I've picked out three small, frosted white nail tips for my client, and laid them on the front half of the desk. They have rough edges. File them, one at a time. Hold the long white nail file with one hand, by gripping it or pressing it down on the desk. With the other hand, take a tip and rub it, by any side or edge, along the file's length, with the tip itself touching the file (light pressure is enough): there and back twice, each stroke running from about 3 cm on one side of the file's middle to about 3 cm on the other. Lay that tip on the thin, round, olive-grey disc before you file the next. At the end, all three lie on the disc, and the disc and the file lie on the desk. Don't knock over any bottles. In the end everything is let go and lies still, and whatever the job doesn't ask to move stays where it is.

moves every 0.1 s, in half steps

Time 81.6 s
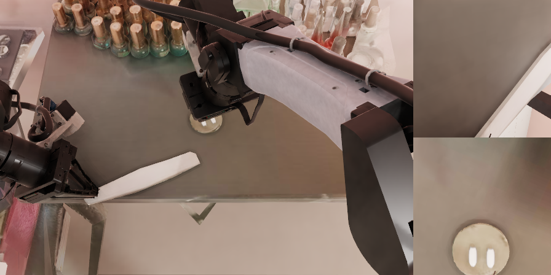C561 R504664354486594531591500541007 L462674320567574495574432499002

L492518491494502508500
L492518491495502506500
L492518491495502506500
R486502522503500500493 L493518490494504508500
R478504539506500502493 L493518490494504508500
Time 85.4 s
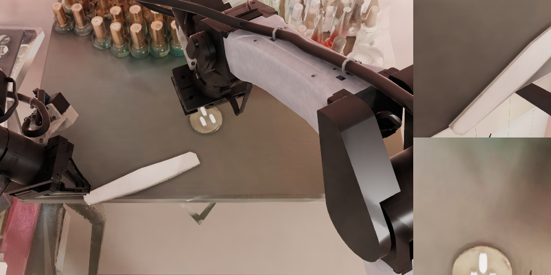C561 R502663358488595530592499540059 L460667318557582499582443497012

R494352508517500510538 L481410518522492514540
R498348499517500510526 L466394535529492514540
R507386478511500506508 L453398532526492515540
R512402467509500504500 L439392532531492516539
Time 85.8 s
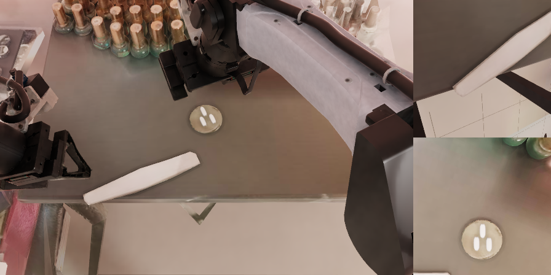C561 R503648355487594531592499540090 L455655319550587506587451497079

R514416465509500504500 L438402529531494516519
R511454476505500504500 L430418523528496516505
R507490488502500501500 L427428520528498516500
R505510494498500499500 L431434518528500516500
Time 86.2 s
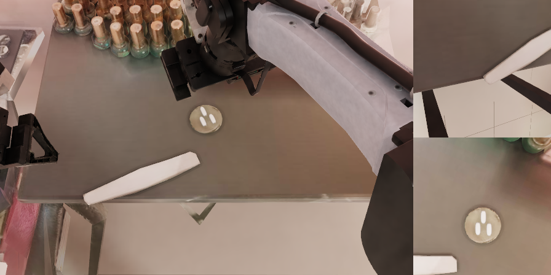C561 R504644352487594532592499540090 L443647320542590513591458498091

R502508497 L451442518525502514500
R500502500 L459452514523502512500
L464462511522500511500
L464464508522500511500
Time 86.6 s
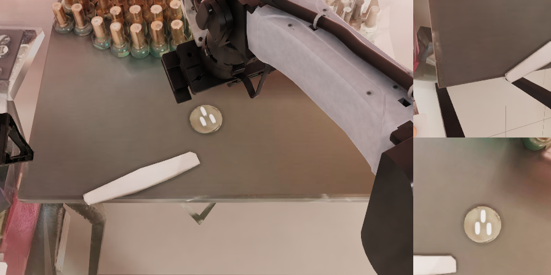C561 R504645352487594531592499540090 L436646319536592517593464497091

L471466506520500510500
R500496500 L480470507518500506500
R500496500 L493478510514502501500
R500494500 L502484511512502497500
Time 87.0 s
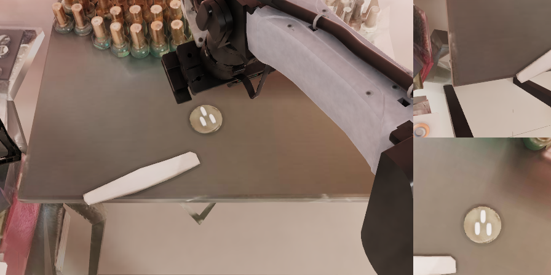C561 R504645352487594531592499540090 L433645319533592520594467497091

R500494500 L506490512509502494500
R500494500 L508494509507502490500
R500494500 L510496510506500489500
R500494500 L510494510507500490500
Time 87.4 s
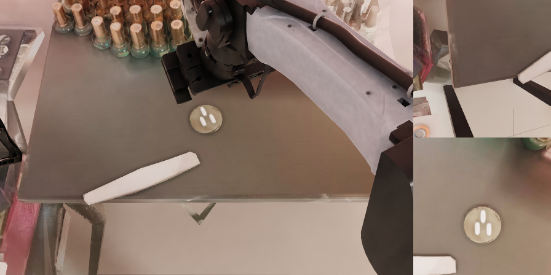C561 R504645352487594531592499540090 L433646320534592519594466496091

R500494500 L510490510509500492500
R500494500 L510486510509500492500
R500494500 L509484512509500492500
R500492500 L509484512509500492500
R500492500 L507484510509500492500
R500492500 L507484510508500493500
R500492500 L507484510508500493500
R500494500 L507484510508500493500
R500492500 L507484510508500493500
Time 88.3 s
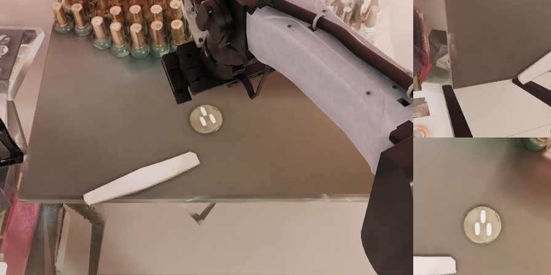C561 R504646352487594531592499540090 L433647320534592519594466496091

R500494500 L507484510508500493500
R500494500 L507484510509500494500
R500494500 L503486510508500496500
R500494500 L501486508507500498500
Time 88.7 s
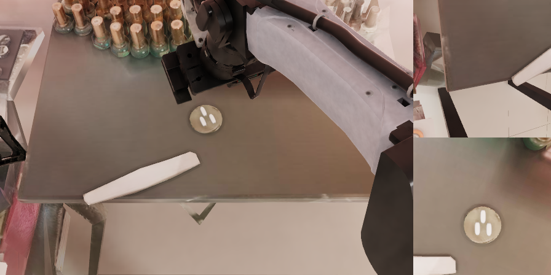C561 R504646352487594531592499540090 L434646320537591520593463496091

R500494500 L500488507
R500494500 L498488506
R500494500 L498488506
R500494500 L498490506
R500494500 L498490506
R500494500 L498490506
R500494500 L498490506
R500494500 L498490506
R500494500 L498490506
R500494500 L498490506
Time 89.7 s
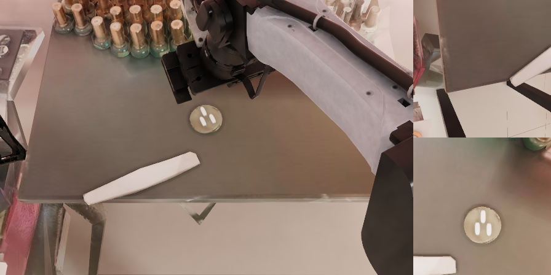C561 R504645352487594532592499540090 L434646320538590521592462496091

R500494500 L498490506
L499490504
L498492503
L499494502
L499494502
L499494502
L499494502
L499494502
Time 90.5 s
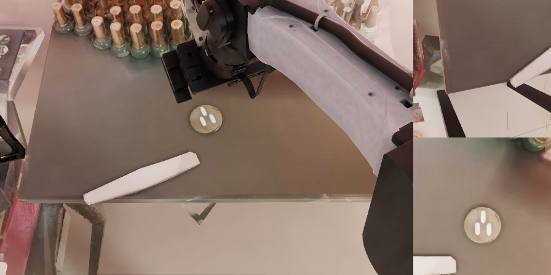C561 R504645352487594532592499540090 L434646321538590521593462495091

L499494502
L499496502
hold
hold
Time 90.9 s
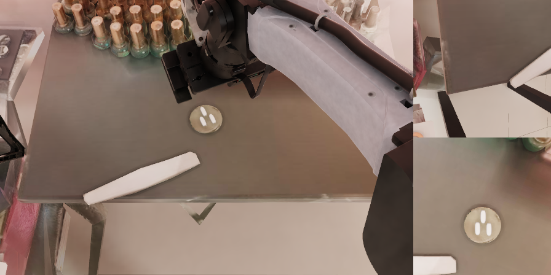C561 R504645352487594532592499540090 L434645321537590522593463495091

hold
hold
hold
hold
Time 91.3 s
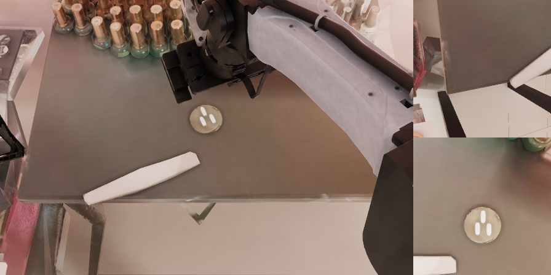C561 R504645352487594532592499540090 L434645321537590522593463495091

done
